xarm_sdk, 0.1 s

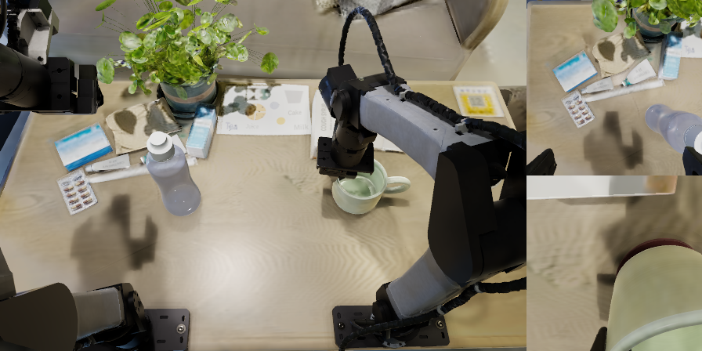R 272 -154 73, 1 1 -100, -14 -99 -1, 8. L 275 278 312, 49 2 -87, 0 -100 -2, 93. Camera -81 3 723, 48 -1 -88, -2 -100 1
right.set_servo_cartesian([271.7, -153.9, 73.4, -179.5, -0.2, -7.8])
right.set_gripper_position(70)
left.set_servo_cartesian([274.6, 278.4, 311.7, -178.9, -29.2, -0.3])
left.set_gripper_position(850)

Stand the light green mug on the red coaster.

right.set_servo_cartesian([273.2, -153.4, 67.6, -179.6, -0.2, -7.9])
right.set_gripper_position(341)
